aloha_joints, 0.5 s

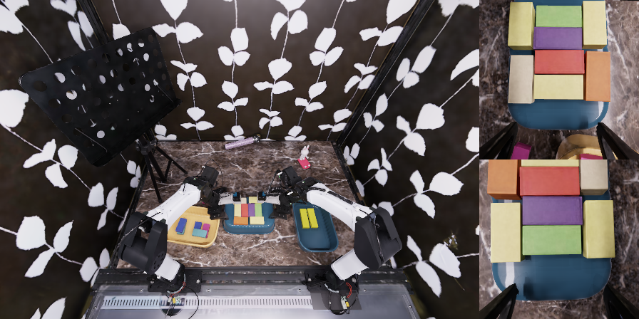R joints 29 93 64 -45 -23 -57, 268 -83 92, 4 47 -88, 100 -3 3, 86. L joints -22 88 61 -48 27 66, 263 115 96, 2 -51 -86, -100 1 -3, 88. Camera -101 71 899, 62 -2 -78, -1 -100 2
[-0.376, 1.534, 1.067, -0.833, 0.472, 1.146, 0.93, 0.505, 1.615, 1.119, -0.786, -0.397, -0.990, 0.92]

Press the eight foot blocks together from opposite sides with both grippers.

[-0.376, 1.534, 1.069, -0.832, 0.479, 1.146, 0.94, 0.505, 1.609, 1.120, -0.785, -0.454, -1.015, 0.93]
